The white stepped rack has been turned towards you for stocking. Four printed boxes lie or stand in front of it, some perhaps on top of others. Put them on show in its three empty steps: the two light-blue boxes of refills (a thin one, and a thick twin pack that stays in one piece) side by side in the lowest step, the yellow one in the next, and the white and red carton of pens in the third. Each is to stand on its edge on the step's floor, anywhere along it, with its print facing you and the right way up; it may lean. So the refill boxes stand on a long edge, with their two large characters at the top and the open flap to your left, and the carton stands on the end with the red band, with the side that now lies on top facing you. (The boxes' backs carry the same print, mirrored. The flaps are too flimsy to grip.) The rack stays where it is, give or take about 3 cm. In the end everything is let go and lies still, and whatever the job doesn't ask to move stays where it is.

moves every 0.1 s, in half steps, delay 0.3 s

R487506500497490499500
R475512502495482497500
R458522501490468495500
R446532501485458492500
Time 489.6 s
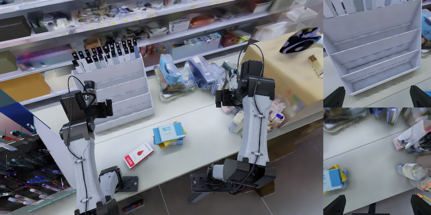C555 R567648358498589545600501502092 L430645357498555583600501502092

R441538498482452491500
R441540498484450490500
R440538496484450490500
R440538496484448490500
R440540496486448488500
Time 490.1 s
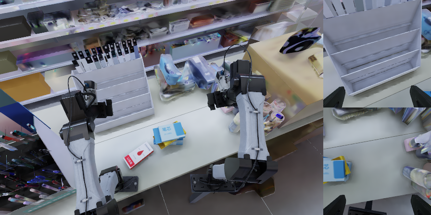C555 R558652358491592538597499523092 L430645357498555583600501502092

R442540496486448488500
R441540494486448490500
R443540493486448490500
R442542489484448490500
R440542490484448490500
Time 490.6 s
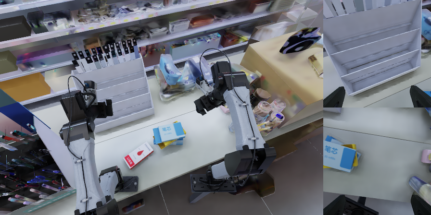C555 R545658358486596525585498553092 L430645357498555583600501502092

R440542490486448490500
R439542488486446490500
R441542487486446490500
R444542489486446490500
R442542489489446491500
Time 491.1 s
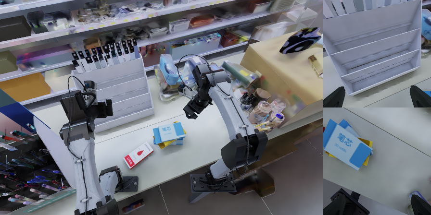C555 R533666357485598511563500578092 L430645357498555583600501502092

R442538489491446492500
R440536490491446492500
R442538489491446492500
R439538493492446494500
R439536493494446496500
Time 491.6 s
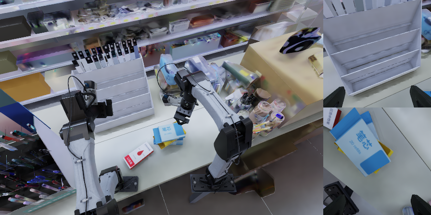C555 R520675355490599497534506594092 L430645357498555583600501502092

R441534494495448497500
R448532496497454497500
R455528498497460499500
R470516504501474502500
R474512504503478501500
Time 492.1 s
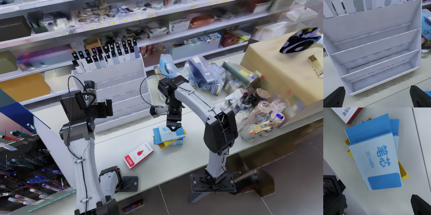C555 R509685351499599485502515599092 L430645357498555583600501502092

R477512505503482503500
R475518502501482502500
R479518500500484500500
R483518499500486500500
R485518499500486500500
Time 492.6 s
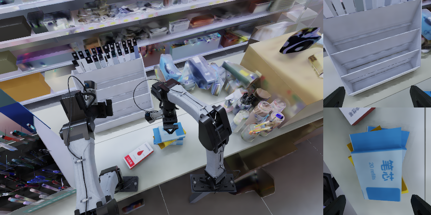C555 R505689350502599484488516598092 L430645357498555583600501502092

R486520496497486499500
R487522494497486497500
R490520495497490499500
R492514496497492499500
R497510497497494499500
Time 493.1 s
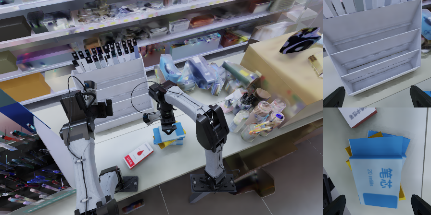C555 R502691350503599484482516597092 L430645357498555583600501502092

R497510497497494499500
R497510497
R497510497
R499508496
R499506496
R499504498
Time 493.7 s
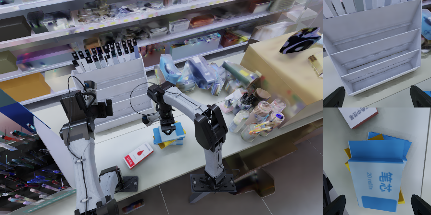C555 R502693350503599484480516597092 L430645357498555583600501502092

hold
hold
hold
hold
R499504496
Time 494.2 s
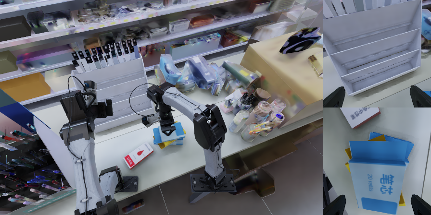C555 R501694349504598483478517596092 L430645357498555583600501502092

R496510493499498503500
R498514492
R497514497
R497516497
R497516497
R499514496
R499512496
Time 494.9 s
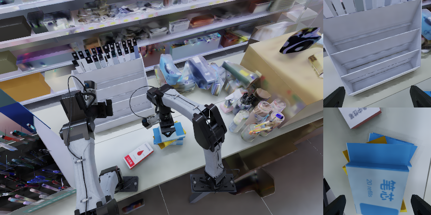C555 R501697349504599483477517596092 L430645357498555583600501502092

R497510497
R499508492
R499504490
R500500487
R498496488
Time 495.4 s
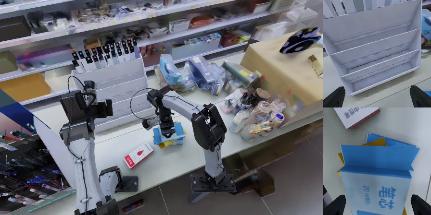C555 R501700349504599483477517596092 L430645357498555583600501502092

R497492490
R496488495
R495484497504504505500
R496484499504504505500
R497484499504504505500
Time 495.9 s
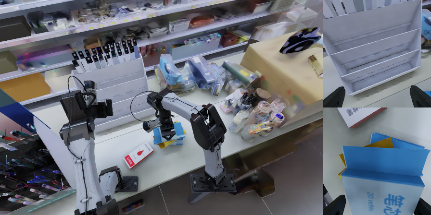C555 R502702347506598482476519595092 L430645357498555583600501502092

R497484499504504505500
R497484499502504506500
R496484499
R496490499
R496494501
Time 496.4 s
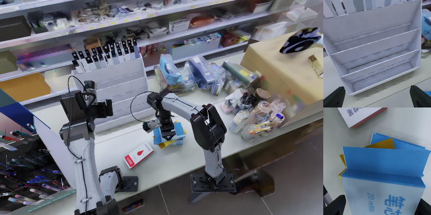C555 R502702347505598482476519595092 L430645357498555583600501502092

hold
hold
R499498503
R499498503
hold
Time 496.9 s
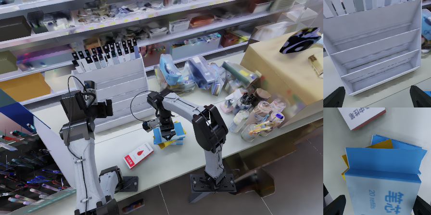C555 R501701346503598483477518596092 L430645357498555583600501502092

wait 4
R500498500
R501500496
R502502493504498499500
R505506490506500500500
R508514485512500498500
R510520480514500498500
R513522481518500496500
R517522486522502495500
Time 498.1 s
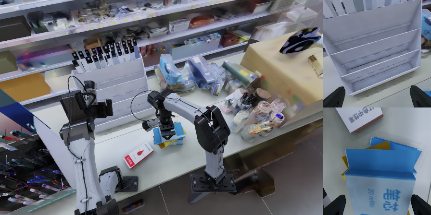C555 R500700347500599486477513596092 L430645357498555583600501502092

R517518488515502493500
R518516490507502489500
R515516495503500489500
R513516496501500491500
R513516496501500491500
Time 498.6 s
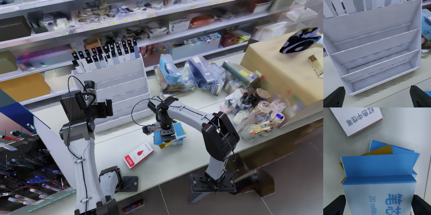C555 R500701345495600498477501597092 L430645357498555583600501502092

R513516494499500492500
R509512495500500494460
R505508496501500496460
R506506498499500496460
R506506498499500496460
